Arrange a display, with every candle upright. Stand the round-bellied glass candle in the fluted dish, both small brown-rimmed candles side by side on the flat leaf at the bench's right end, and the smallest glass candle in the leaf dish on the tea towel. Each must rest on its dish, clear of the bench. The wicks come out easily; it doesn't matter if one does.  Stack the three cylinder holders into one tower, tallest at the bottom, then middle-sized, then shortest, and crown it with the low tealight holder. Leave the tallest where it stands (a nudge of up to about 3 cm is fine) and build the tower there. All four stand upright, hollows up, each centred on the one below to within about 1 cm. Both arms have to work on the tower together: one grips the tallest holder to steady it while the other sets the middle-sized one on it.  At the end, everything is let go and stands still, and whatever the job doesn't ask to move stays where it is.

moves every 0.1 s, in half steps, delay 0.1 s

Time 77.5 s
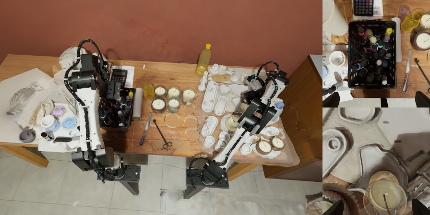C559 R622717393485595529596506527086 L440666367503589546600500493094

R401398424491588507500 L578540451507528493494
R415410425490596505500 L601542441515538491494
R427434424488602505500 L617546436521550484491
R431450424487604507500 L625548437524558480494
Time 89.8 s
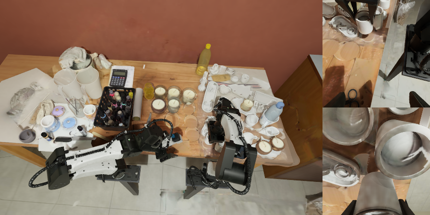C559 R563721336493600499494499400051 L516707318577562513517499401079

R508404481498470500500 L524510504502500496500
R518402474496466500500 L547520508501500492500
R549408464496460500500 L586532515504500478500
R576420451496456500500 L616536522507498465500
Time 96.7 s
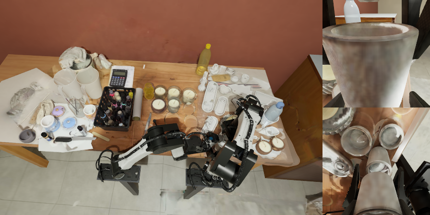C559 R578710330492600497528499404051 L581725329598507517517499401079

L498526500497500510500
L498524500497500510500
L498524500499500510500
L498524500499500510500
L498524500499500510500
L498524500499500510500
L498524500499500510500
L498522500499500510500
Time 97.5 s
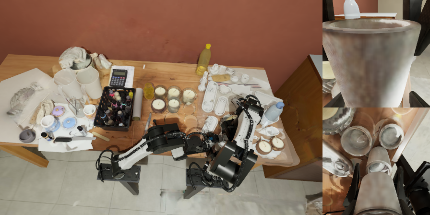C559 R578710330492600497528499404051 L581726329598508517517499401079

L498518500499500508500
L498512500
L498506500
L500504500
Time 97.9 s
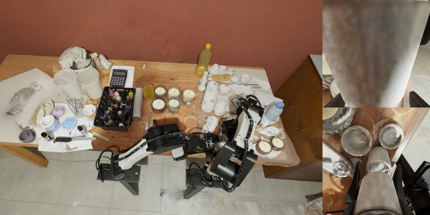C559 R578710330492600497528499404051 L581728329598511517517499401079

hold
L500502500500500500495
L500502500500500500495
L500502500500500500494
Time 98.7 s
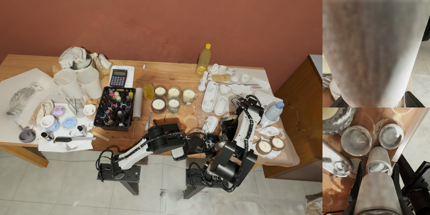C559 R578710330492600497528499404051 L581728329598512517517499401067

L500498500500500500494
L500500500500500500494
L500498500500500500494
L500498500500500500494
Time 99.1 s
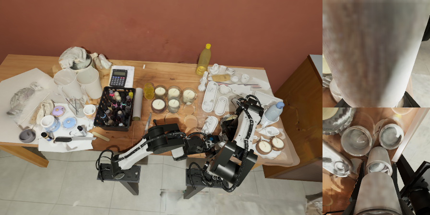C559 R578710330492600497528499404051 L581728329598512517517499401059

L500500500500500500494
L500500500500500500494
L500500500500500500494
L500500500500500500494
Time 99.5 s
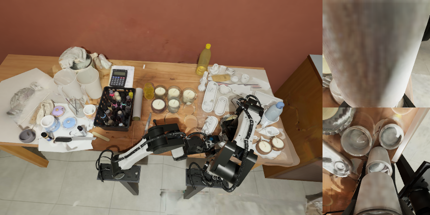C559 R578710330492600497528499404051 L581728329598512517517499401050

L500498500500500500494
L500500500500500500495
L500500500500500500495
L500498500500500500507
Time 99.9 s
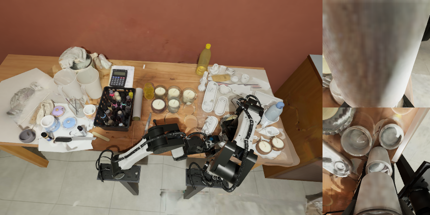C559 R578710330492600497528499404051 L581728329598512517517499401050

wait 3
R504510498
R506522495498502498500
R506530495
R504540496
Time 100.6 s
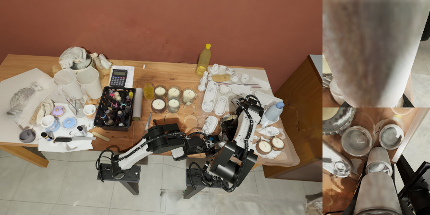C559 R578710330493600497528499404051 L581728329598512517517499401050

R502534496
R504526498
R504518500
R502516498
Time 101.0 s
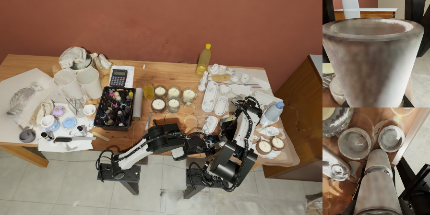C559 R579713330493600497528499404051 L581728329598512517517499401050

R500516496
R499516494
R499516494
R499516494
R499516494
R499516494
R500514496
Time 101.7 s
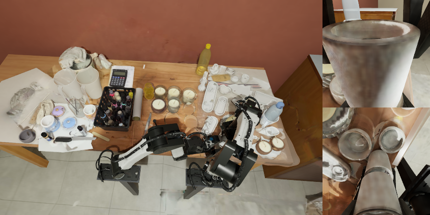C559 R578714329493600497528499404051 L581728329598512517517499401050

R502508498
R502504500
R502504500
hold
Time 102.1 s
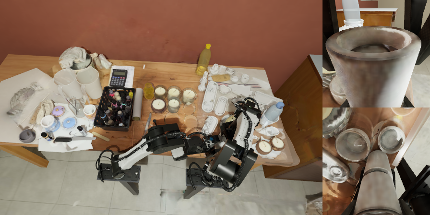C559 R579714329493600497528499404051 L581728329598512517517499401050

hold
R500504498
R500504498
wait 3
R500508498
R500512498
R500514500
R502514502
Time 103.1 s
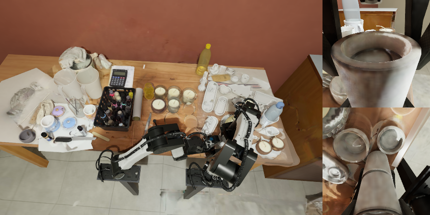C559 R578716329493600496527498404051 L581728329598512517517499401050

R502512502
R502516502
R502516502
R502514502
R502514502
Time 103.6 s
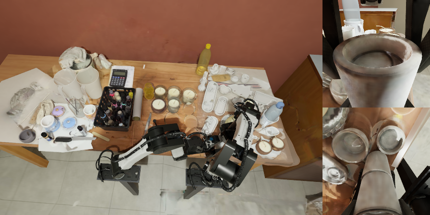C559 R578716329493600496527498404051 L581728329598512517517499401050

R500514500
R500514500
R500514500
R502514502500500502529
R502514502500500500529
R500510502500500502518
R500506502
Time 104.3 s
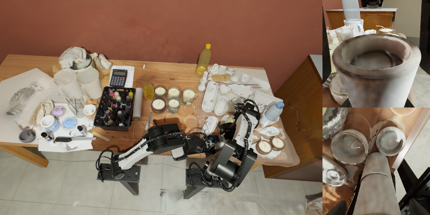C559 R579717329493600497527499404079 L581728329598512517517499401050

R498506502
R498506500
R498488502
R498470500
R500454502
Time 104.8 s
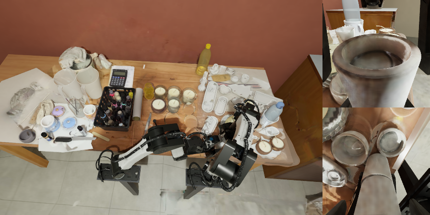C559 R579717329493600497526499404079 L581728329598512517517499401050

R500440500
R504432496498494500500
R507426489496492500500
R536442481496484496500 L500500500500500500528
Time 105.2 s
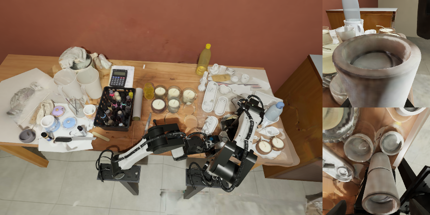C559 R581707331496600500526502403079 L581728329598512517517499401050

R566460472497476492500 L500500500500500500528
R591496466497464488500 L500496500502500498516
R604520469499452484500 L500490500
R613546482504444478500 L500488500
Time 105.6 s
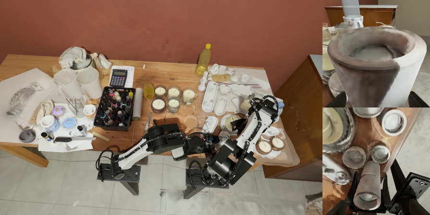C559 R594704325501600501531501405079 L581730329598514517517498401077

R616570492508440475500 L500488500
R595586504506446477500 L480486498
R580588515508454479500 L459484494
R558572525509464483500 L423478487500500502500
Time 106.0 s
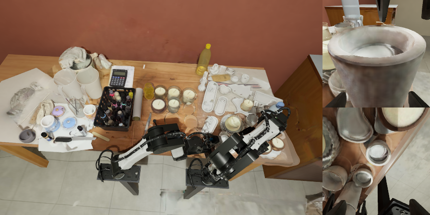C559 R606717321507600504550500413079 L578732329597517517517498402077

R544560526509476485500 L400462485501500506500
R532534525507484489500 L388422486499500514500
R522518520505488492500 L386402486498500524500
R518506519506490495500 L387400490497500536500
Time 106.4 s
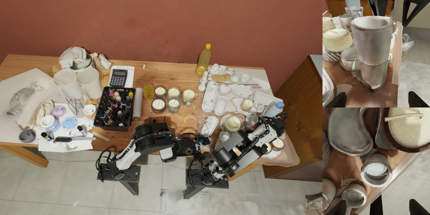C559 R610723323511599506555499417079 L561721324596524516518497402077

R511506513504492498500 L383424490494500551500
R507506511502492500500 L380488486491502559500
R505508510502494500500 L378544483488502565500
R505508510502494500500 L396578485489504559500
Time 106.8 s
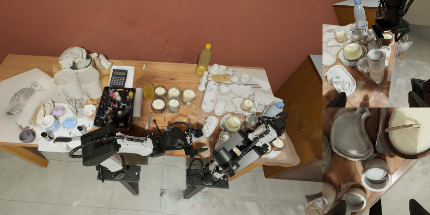C559 R611723323512599507556499417079 L545700323592535518520499402077

R505508510502494500500 L412582486490504547500
R503508508502494502500 L441568489493506533500
R503508508500494502500 L463552491496506520500
R503508508500494502500 L484530495499506510500
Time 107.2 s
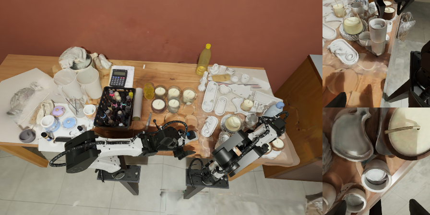C559 R611723323513599507556499417079 L535708321584552516520499402077

R503508508500494502500 L492518499500504504500
R503506508502494502500 L496510500
R503506508502494502500 L496508500
R503504508502494500500 L496508500
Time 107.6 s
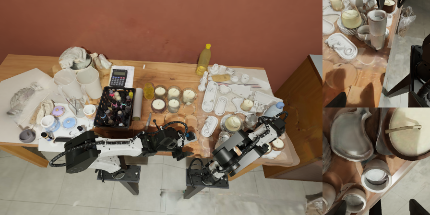C559 R611724323512599507556499417079 L535709321583553516520499402077

R503504508 L496508500
R503504508 L498508500
R503504508 L498508500
R501504508 L498504502
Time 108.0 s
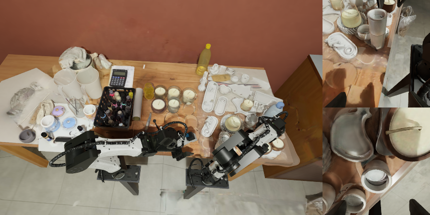C559 R611724324512599507557499418079 L534710321583554516519499402077

R501504508
R501504506
R501504506
R501504506
R501504508
R501504508
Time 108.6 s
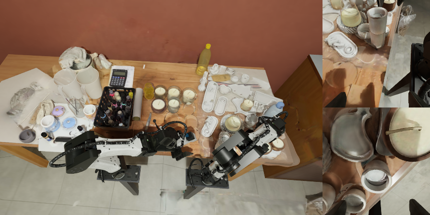C559 R611724324513599507557499418079 L534710321583554515519499402077

R501504506 L504498500
R501504506 L504498500
R499504506 L504496502
R503520510502494502500 L504496502
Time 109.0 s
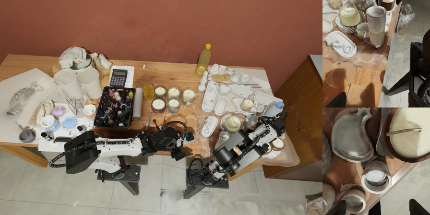C559 R611724324513599507557498418079 L534711321583554515518499402077

R505536514502494504500 L504496502
R507548513502494504500 L504496502
R509550513502494502500 L504496502
R511546513504494498500 L504496502
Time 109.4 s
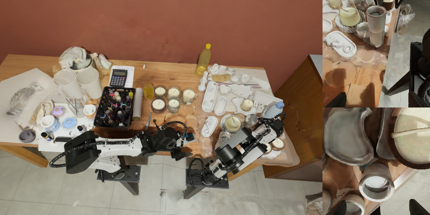C559 R611730324510599506558498419079 L534711321583554514518499402077

R513546515504496498500 L504496502
R513542515506496497500 L504496502
R513540515504498498500 L504496502
R511524511504498498500 L504496502
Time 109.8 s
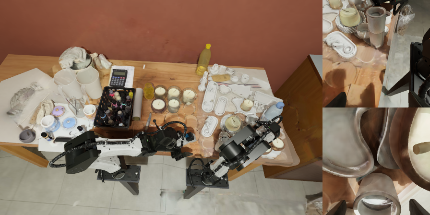C559 R612737324511599506559498419079 L534710321583554515518499402077

R509512509504500496500
R507502507
R503502506
R501500506
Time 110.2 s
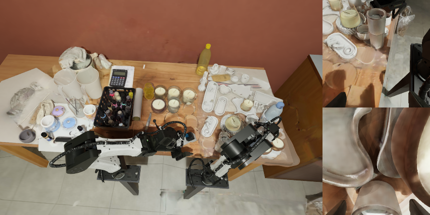C559 R613738325512599506559498419079 L534710321583553515518499402077

R501500506
R500500504
R500500504
R500500504
R500500504
R500500504
R498500504
R498500504
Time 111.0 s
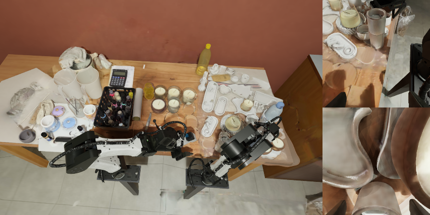C559 R613738325512599507559498419079 L534710321583553515518499402077

hold
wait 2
R500500502502498500495
R500500502502498500495
R500500502502500500490
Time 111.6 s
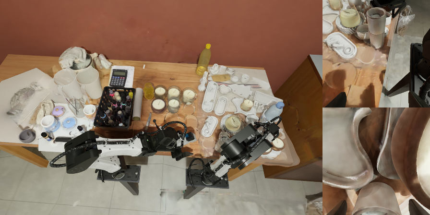C559 R613738325512599507559498419075 L534710321583553515518499402077

R500498502502500502490
R500498502502500502490
R498498502502500502490
R498498502502500502490
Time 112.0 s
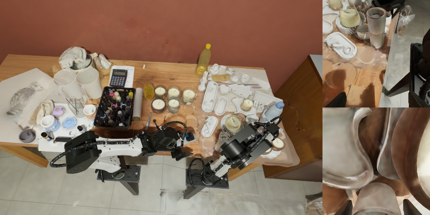C559 R613738325512599507559498419060 L534710321583553515518499402077

R498498502502500502490
R500498502502500502490
R498498502502500502490
R500498502500500502490
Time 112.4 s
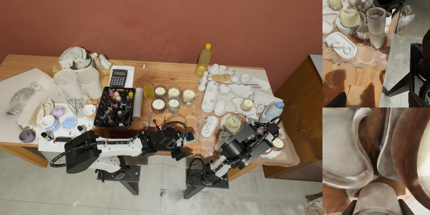C559 R613738325512599507559498419051 L534710321583553515518499402077

R500498502500500502495
R500498502502500500495
R498480496502500500495
R497460490500500502505
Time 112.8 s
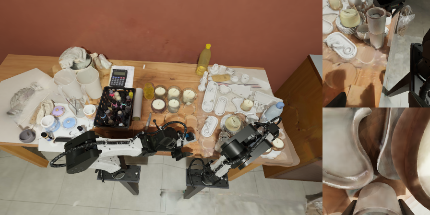C559 R613738325512599507559498419051 L534710321583553515518499402077

R495432484
R496406482
R485372487
R467354491
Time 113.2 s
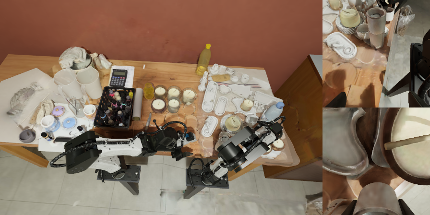C559 R614728323514599507558498418051 L534710321583553515518499402077

R433350496
R406354502499498506500
R384378506497498508500
R380396503495504510500
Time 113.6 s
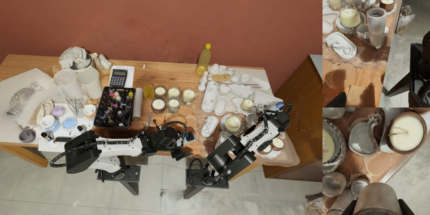C559 R605706326516598511561499421051 L534710321583553515518499402077

R376418503493508509500
R376432505493512507500
R394466503492514503500
R417494495494518501500
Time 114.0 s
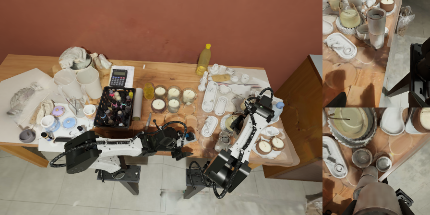C559 R585696332511599511566501425051 L534710321583553515518499402077

R457520488494520499500
R482542481494520497500
R501530484495516494500
R508510495501510492500
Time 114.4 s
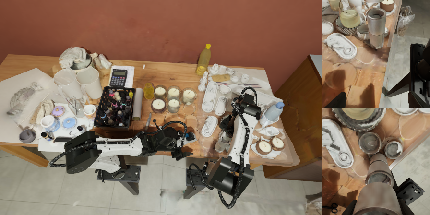C559 R578702329508600504561498421051 L534710321583553515518499402077

R512492503505506492500
R510490503505504492500
R508490499503504492500
R508490497503502492500
